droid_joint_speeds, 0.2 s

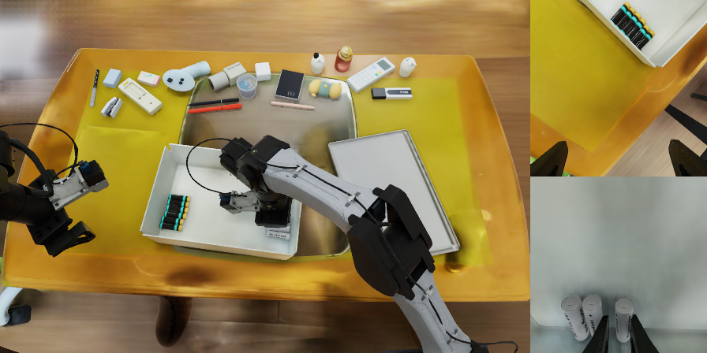R joints 43 137 114 -75 5 -36, 322 -27 20, -5 -16 -99, 98 -18 -2, 20. L joints 16 89 79 -75 16 73, 291 348 165, 16 -24 -96, -84 -54 0, 91. Camera 36 21 818, 44 -3 -90, -6 -100 0

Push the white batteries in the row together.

[-0.01, -0.12, 0.08, -0.05, 0.00, 0.03, 0.79, 0.00, 0.00, 0.00, 0.00, 0.00, 0.00, 0.00]
